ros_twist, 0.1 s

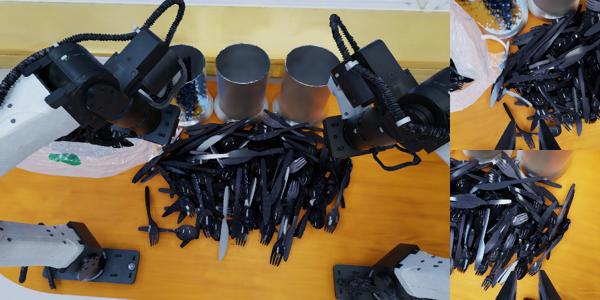R 211 -174 212, 38 11 -92, 25 -97 -1, 20. L 220 148 213, 37 -10 -92, -26 -97 0, 21. Camera -97 -1 711, 48 5 -87, 7 -100 -2

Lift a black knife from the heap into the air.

right_twist: {linear: {x: -0.015, y: 0.052, z: -0.022}, angular: {x: -0.04, y: 0.00, z: 0.05}}
right_gripper: {position: 0.020}
left_twist: {linear: {x: -0.017, y: -0.063, z: -0.019}, angular: {x: -0.02, y: 0.04, z: -0.10}}
left_gripper: {position: 0.020}
